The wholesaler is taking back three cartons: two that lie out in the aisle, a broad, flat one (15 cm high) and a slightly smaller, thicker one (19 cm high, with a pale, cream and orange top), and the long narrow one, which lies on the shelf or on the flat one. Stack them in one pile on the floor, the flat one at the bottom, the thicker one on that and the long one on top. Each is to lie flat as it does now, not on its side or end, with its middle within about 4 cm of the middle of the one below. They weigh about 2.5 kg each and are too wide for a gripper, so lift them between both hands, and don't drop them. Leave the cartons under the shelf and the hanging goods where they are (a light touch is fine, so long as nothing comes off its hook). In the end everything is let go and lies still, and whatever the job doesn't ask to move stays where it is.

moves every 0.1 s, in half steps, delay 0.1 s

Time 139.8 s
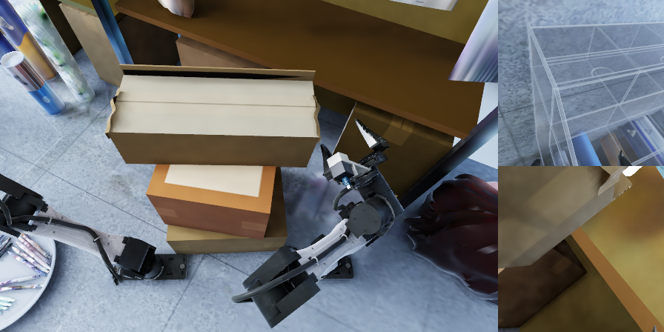C560 R551636348457480588563424514089 L307684349479583551413460529043

L516532518498502492500
L516534518498502492500
L518538518497502490500
L517534516497502490500
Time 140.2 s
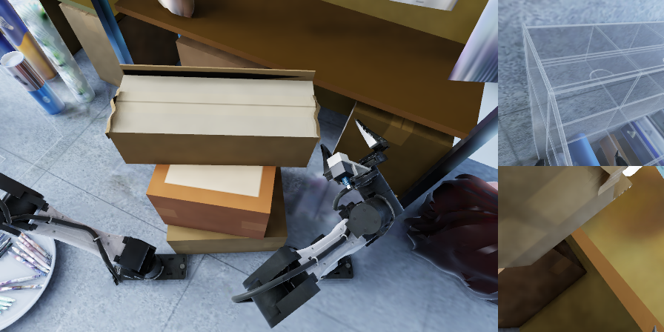C560 R551636348457480588563424514089 L307686350478583551413460529040

L515534516498502492492
L514538517498502492492
L517538516497502490500
L519532513497504490500
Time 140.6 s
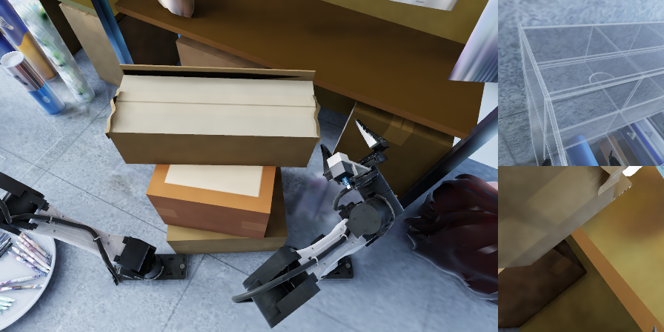C560 R551636348457480588563424514089 L306688352478583551414459529032

L518528511497504490500
L517526509497502490500
L517522509498502492500
L517518509498502492500
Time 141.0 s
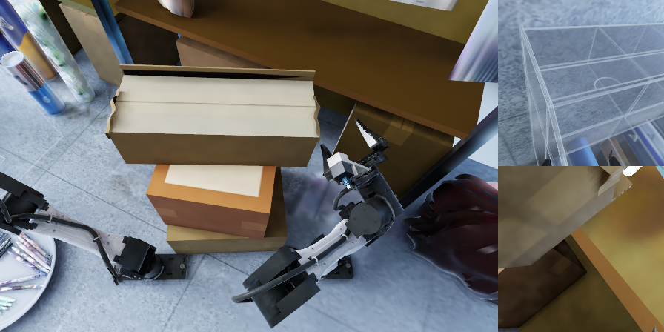C560 R551636348457480588563424514089 L307690352479584551413460529032

L517516507498502494500
L512510505
L506504500
L500492500
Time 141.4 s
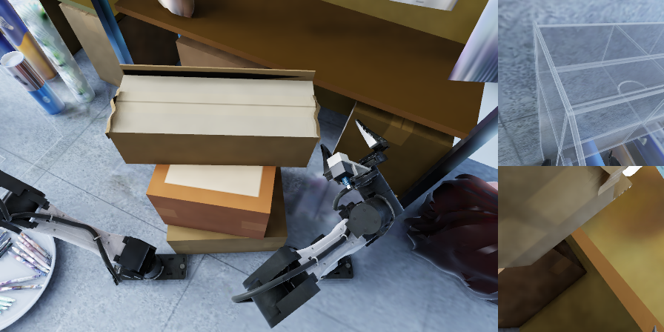C560 R551636348457480588563424514089 L309693353483585550412464531032

L498488501
L498488501
L500488500
L500490500
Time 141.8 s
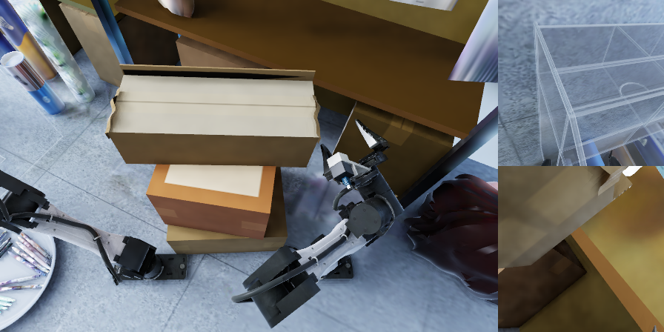C560 R551636348457480588563424514089 L309693353483585550412464531032

L500490500
L500488500
L500486500
L500486500
